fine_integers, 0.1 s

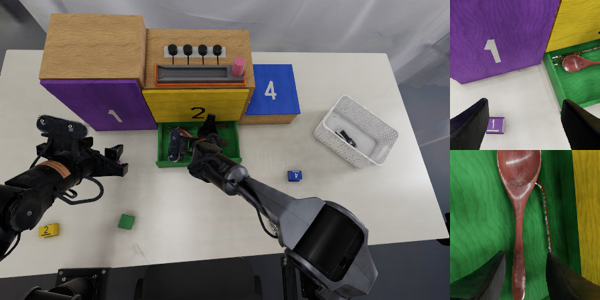R 381 -18 63, 51 -2 -86, 84 -21 50, 33. L 319 205 209, 62 -18 -76, -28 -96 0, 60. Camera 150 -6 707, 29 -10 -95, -5 -99 9
38099,-1756,6292,21305,17081,5626,3347,31891,20481,20917,28353,-4067,10370,6047

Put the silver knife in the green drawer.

34784,-3501,10155,23186,15987,5808,3398,31915,20495,20927,28358,-4054,10375,6104
